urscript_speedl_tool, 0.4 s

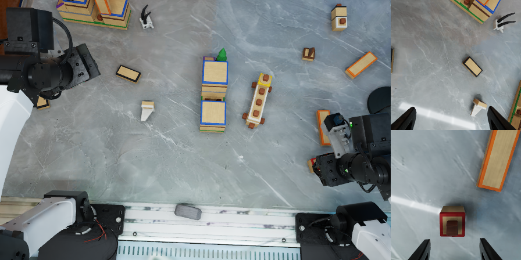R 319 731 160, -7 97 24, 97 1 25, 52. L -252 612 339, 3 86 50, 92 -22 33, 81. Camera 792, 1 95 32, 100 -1 0

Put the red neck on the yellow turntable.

speedl(in_tool([-0.001, -0.009, 0.048, -0.02, -0.01, 0.03]), a=5) # right
rq_move(115) # right
speedl(in_tool([0.000, 0.000, 0.000, 0.00, 0.00, 0.00]), a=5) # left
rq_move(37) # left
